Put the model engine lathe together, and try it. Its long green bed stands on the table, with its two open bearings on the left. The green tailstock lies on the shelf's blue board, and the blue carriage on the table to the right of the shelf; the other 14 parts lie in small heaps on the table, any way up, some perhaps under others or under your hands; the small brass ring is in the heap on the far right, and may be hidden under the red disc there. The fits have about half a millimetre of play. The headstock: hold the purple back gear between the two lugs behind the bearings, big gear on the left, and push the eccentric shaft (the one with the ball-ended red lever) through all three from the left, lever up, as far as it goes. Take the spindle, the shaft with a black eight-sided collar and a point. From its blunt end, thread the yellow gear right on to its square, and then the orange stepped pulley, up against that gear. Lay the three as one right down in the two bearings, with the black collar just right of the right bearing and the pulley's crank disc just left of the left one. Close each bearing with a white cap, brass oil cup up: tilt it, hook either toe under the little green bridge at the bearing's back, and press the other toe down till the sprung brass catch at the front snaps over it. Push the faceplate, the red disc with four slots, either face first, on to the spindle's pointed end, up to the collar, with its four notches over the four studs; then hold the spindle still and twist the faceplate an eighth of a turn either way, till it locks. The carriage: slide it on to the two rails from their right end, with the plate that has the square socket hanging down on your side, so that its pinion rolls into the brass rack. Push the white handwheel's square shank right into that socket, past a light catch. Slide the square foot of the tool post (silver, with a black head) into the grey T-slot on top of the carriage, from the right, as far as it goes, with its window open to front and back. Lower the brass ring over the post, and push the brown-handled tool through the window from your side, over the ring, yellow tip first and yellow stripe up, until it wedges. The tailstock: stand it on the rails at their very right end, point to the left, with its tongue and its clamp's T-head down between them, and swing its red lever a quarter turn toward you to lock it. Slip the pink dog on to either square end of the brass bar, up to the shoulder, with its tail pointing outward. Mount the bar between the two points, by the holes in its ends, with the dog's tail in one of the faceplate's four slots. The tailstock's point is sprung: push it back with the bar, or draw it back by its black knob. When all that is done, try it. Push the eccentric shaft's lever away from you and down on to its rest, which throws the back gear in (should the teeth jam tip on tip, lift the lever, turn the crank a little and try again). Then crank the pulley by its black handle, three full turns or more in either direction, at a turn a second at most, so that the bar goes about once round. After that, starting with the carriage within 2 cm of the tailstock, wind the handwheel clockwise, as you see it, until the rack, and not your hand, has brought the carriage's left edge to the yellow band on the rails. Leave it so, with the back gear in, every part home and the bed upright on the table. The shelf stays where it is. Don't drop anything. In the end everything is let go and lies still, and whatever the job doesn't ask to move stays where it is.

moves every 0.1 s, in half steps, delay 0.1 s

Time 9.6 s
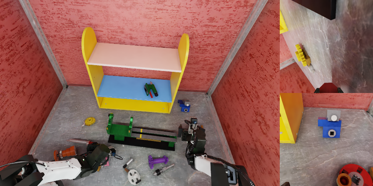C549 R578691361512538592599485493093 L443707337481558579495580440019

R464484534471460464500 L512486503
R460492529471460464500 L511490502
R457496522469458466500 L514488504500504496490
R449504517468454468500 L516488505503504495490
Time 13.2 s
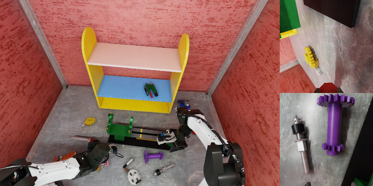C549 R545695324463590477478516596046 L444705338483558580495581441020

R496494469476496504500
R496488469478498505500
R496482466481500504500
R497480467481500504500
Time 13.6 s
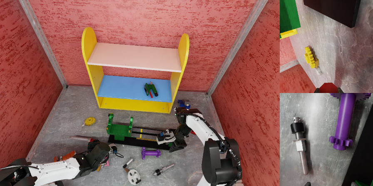C549 R545697324464589474477518596046 L444705338483558580495581441020

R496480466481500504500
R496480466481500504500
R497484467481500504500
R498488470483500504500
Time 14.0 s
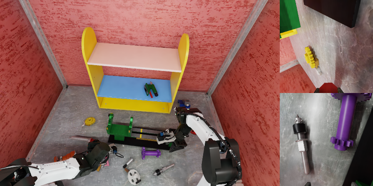C549 R544695323463589472476520595046 L444705338483558580495581441020

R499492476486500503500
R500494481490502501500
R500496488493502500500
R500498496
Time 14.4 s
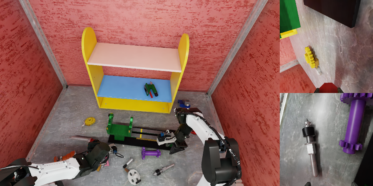C549 R544694321462586467476525594046 L444705338483558580495581441020

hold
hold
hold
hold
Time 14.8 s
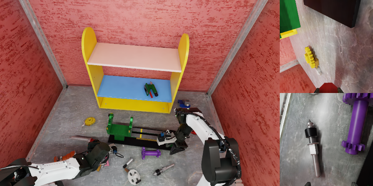C549 R544694320462586466476526594046 L444705338483558580495581441020

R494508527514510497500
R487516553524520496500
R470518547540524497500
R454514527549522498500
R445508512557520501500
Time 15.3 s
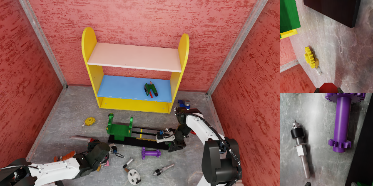C549 R542698323461589478486518597046 L444705338483558580495581441020

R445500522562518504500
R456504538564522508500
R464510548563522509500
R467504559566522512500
